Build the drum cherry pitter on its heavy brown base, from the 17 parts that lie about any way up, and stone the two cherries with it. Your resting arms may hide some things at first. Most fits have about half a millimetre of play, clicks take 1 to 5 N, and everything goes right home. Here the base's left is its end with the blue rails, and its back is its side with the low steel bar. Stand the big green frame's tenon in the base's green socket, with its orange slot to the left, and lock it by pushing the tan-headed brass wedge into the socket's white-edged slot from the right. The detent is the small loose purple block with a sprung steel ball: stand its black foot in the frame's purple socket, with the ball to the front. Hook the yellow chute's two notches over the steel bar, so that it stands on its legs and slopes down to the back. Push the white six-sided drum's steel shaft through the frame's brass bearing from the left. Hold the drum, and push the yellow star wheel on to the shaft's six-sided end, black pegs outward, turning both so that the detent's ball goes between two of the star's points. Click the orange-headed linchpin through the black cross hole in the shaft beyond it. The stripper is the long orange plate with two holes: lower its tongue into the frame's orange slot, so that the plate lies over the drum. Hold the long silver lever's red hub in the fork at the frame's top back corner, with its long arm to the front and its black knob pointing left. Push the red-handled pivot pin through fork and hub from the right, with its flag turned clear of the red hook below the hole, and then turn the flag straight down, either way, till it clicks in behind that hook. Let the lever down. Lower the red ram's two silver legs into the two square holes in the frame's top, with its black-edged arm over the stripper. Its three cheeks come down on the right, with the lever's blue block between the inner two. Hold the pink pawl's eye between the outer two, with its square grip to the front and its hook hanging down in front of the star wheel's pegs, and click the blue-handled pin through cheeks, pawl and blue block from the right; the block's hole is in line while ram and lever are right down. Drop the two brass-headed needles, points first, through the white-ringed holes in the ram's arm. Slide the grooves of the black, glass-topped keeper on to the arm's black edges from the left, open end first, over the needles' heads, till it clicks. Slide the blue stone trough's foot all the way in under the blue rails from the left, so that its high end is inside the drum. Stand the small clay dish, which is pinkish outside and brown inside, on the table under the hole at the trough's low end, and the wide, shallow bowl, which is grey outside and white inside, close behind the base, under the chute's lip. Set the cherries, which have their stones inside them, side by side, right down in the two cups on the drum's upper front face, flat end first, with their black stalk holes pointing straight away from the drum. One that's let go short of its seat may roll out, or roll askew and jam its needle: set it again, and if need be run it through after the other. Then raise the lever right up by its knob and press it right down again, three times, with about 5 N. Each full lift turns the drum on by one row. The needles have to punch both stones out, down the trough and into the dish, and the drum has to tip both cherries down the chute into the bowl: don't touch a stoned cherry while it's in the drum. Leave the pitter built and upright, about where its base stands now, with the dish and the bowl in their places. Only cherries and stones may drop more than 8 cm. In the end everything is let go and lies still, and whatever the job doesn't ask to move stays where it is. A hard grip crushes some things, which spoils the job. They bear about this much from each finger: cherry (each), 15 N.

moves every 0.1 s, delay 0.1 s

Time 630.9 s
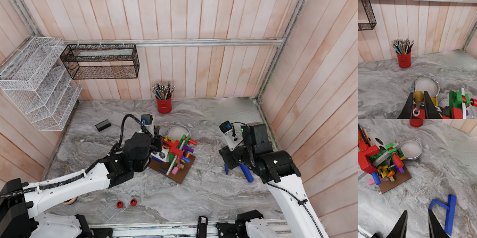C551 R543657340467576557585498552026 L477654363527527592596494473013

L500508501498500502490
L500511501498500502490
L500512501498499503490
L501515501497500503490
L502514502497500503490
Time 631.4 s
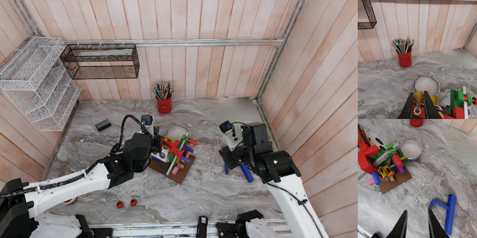C551 R543657340467576557585498552026 L476656363527528592596494474013

L502512502498500503490
L502511501498500502490
L501509501
L501508501
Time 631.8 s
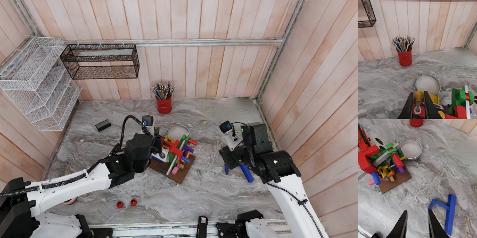C551 R543657340467576557585498552026 L476657363526529592596495474013

L501507501
L502507501
L502506501
L502506501
L502506502
L502506502
L502506501
L502506501
L502506501
L502506502
L502506501
L501505501
L501503501
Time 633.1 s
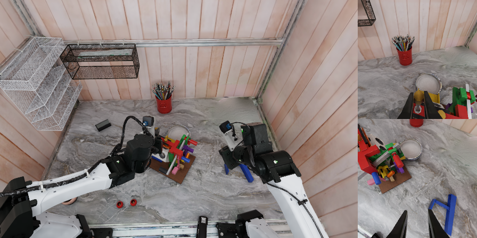C551 R543657340467576557585498552026 L476658363526529592596496474013

L501503501
L501503501
L501503501
L501503501
L501503501
L501502501
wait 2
